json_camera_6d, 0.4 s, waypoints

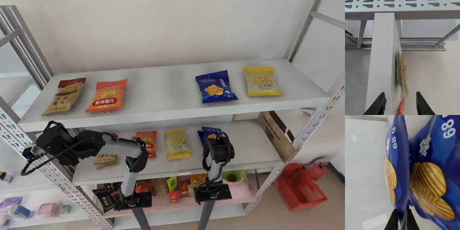R 253 203 1234, 22 -35 91, -6 93 37, 15. L -459 49 691, -64 -49 60, -7 -74 -67, 45. Camera 1068, -3 -72 -69
{"right": {"position": [0.253, 0.203, 1.234], "rotation": [0.974, 0.140, -0.179, -0.064, 0.926, 0.373], "gripper": 0.015}, "left": {"position": [-0.459, 0.049, 0.691], "rotation": [-0.766, 0.471, -0.437, -0.068, -0.736, -0.674], "gripper": 0.045}}

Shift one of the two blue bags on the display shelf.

{"right": {"position": [0.250, 0.219, 1.232], "rotation": [0.983, 0.104, -0.151, -0.055, 0.953, 0.297], "gripper": 0.013}, "left": {"position": [-0.459, 0.049, 0.692], "rotation": [-0.766, 0.471, -0.437, -0.068, -0.736, -0.674], "gripper": 0.045}}
